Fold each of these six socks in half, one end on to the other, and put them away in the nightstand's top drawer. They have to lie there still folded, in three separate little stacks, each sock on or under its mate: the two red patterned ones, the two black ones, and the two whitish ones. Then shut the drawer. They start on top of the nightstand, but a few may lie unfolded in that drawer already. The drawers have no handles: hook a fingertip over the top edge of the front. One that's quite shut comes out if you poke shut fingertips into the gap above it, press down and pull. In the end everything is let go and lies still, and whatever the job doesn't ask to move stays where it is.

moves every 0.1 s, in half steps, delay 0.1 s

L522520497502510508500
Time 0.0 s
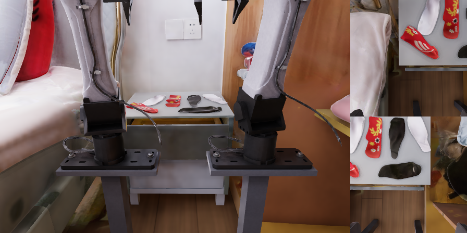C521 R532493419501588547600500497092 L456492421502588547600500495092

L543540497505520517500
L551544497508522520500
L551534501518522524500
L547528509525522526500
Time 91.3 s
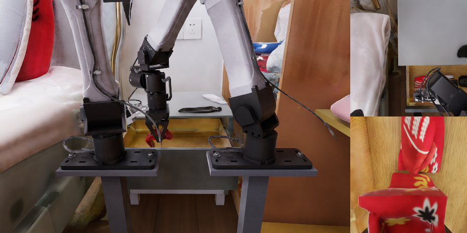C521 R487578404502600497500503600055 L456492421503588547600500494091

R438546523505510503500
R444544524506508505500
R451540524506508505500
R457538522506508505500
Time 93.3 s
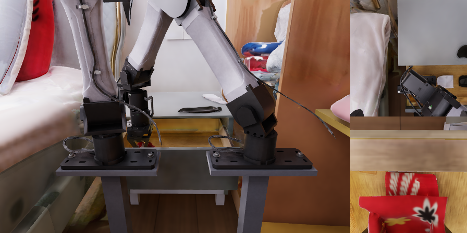C521 R473591406500600499503501600055 L456492421503588547600500494091

hold
R504502499
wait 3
R502500499500500500523
R502500499500500500523
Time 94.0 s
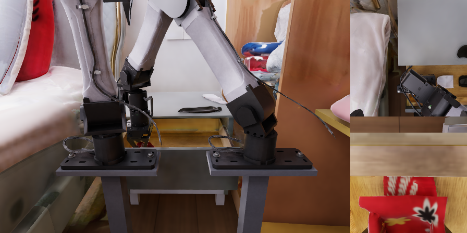C521 R472591406500600499503501600060 L456492421503588547600500494091

R502500499500500500514
hold
hold
hold
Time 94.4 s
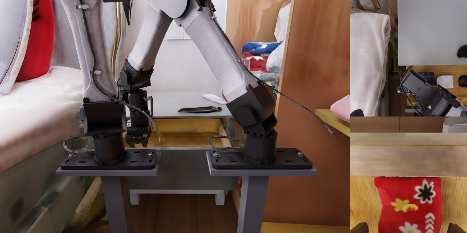C521 R472591406500600499503501600077 L456492421503588547600500494091

R501464497
R502430499
R518386498
R530344501
R557330501503496503500
R590342501500494500500
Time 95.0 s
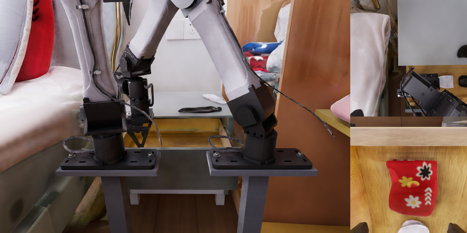C521 R474579406499600500504500600077 L456492421503588547600500494091

R620370509496490495500
R637394510493486490500
R625428518491484490500
R604452526491482490500
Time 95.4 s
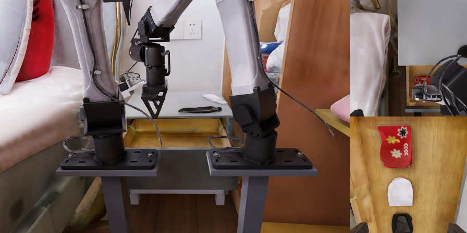C521 R488558412496600503505498600077 L456492421503588547600500494091

R586464534494480494500
R557466528497482497500
R549472541497482499500
R546482548497482497500
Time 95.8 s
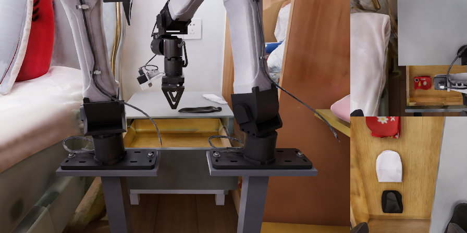C521 R500554419499600501502499600077 L456492421503588547600500494091

R553490561497484497500
R548498546494486495500
R542498535494486495500
R534494529495486497500
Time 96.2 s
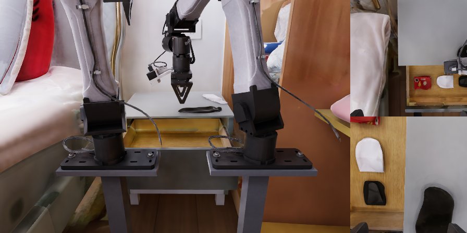C521 R506554430499600502499498600077 L456492421503588547600500494091

R532494528495488497500
R532494523495490497500
R528496514493490498500
R524496509493490498500
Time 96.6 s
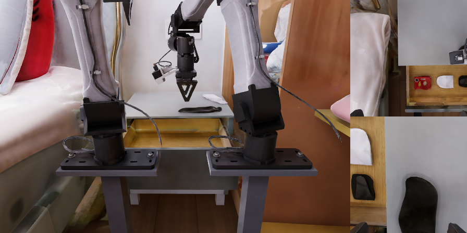C521 R510554436499600502496498600077 L456492421503588547600500494091

R521496506493492498500
R520496504493492498500
R518494505493494498500
R518494505493494498500
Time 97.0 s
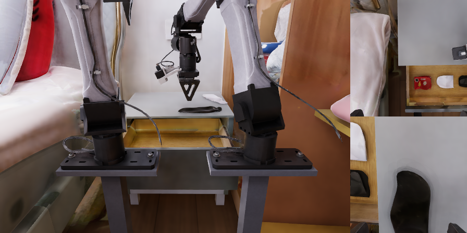C521 R512554439499600502494498600077 L456492421503588547600500494091

R517494501495494497500
R515496495493494498500
R514496491493494498500
R512496492493496498500
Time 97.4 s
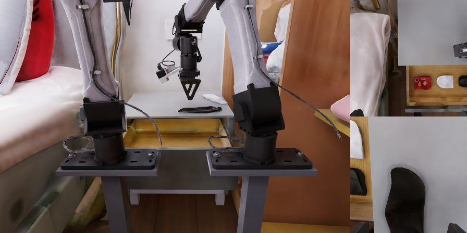C521 R513554441499600502493498600077 L456492421503588547600500494091

R512494490495496497500
R512494490495496497500
R510494493
R507496496
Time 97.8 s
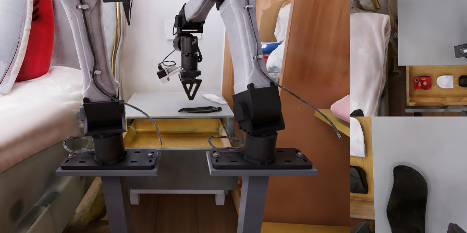C521 R513554440500600500492500600077 L456492421503588547600500494091

R503496497
hold
hold
hold
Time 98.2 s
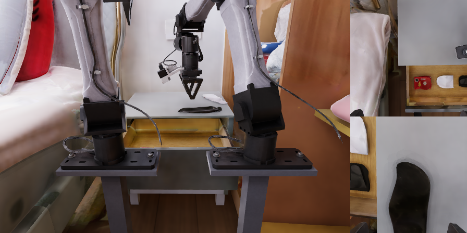C521 R514553439500600499491501600077 L456492421503588547600500494091

hold
R498524501
R497544499
R497556499
R496562501
R494556508
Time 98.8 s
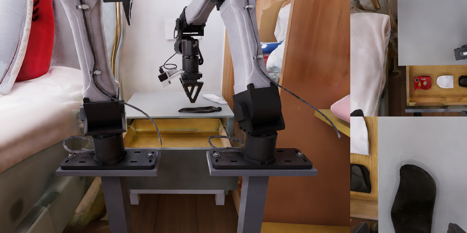C521 R514557438501600498491502600077 L456492421503588547600500494091

R493548511
R494536508
R494534506
R495532506
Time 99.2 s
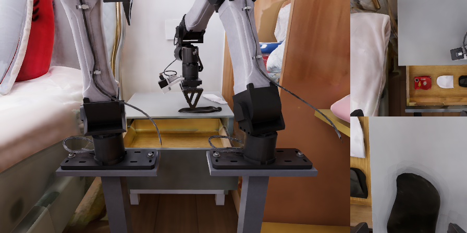C521 R514562438500600498491502600077 L456492421503588547600500494091

R495530504
R497532503
R496534501
R496536501
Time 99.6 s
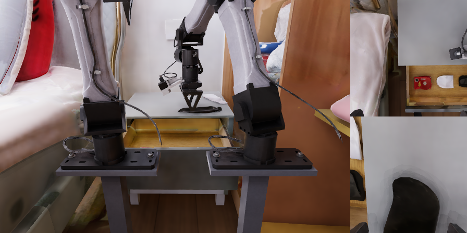C521 R514564439500600499491501600077 L456492421503588547600500494091

R496532501
R496526501501498502495
R496520501503498501495
R496518501503498501493
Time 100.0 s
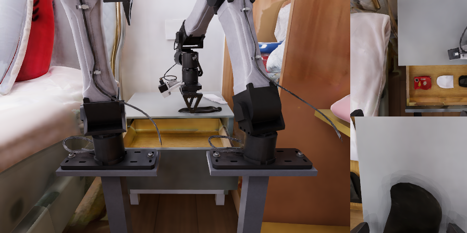C521 R514566439500600499491501600075 L456492421503588547600500494091

R498518501502500499493
R498518501500500500493
R497514499500500500493
R497510499501500502493
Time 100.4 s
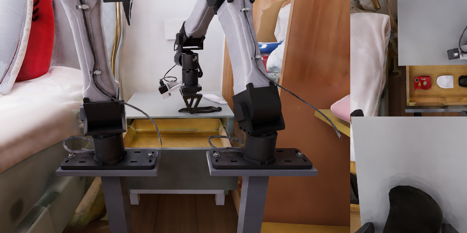C521 R514568439500600499490501600065 L456492421503588547600500494091

R497506499500500500493
R499504496500500500493
R498504494498500501493
R500504494498500501493
